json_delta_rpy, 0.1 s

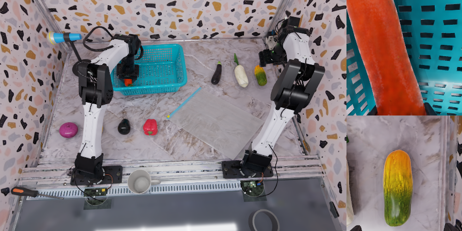R 449 -467 126, 32 -12 -94, 1 -99 13, 70. L 451 201 30, 0 17 -99, 3 -99 -17, 39. Camera -187 8 842, 47 -2 -88, -4 -100 0

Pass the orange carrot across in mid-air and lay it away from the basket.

{"left": {"grip": 0.28}}
